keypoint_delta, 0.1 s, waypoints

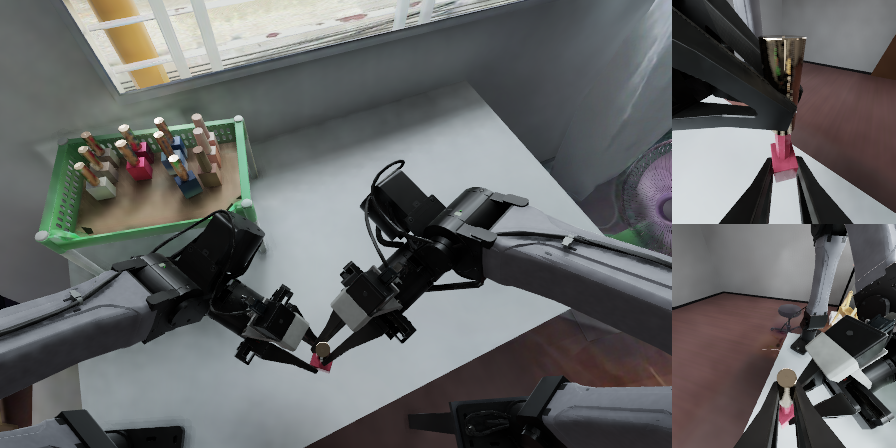R 0 412 67, -74 24 -63, -66 -2 75, 15. L -16 483 69, 84 30 -46, -48 0 -88, 25. Camera 622, 2 87 49, 100 -3 0

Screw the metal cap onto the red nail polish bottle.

R502505498489506515509507493 L500501500512498522488498478
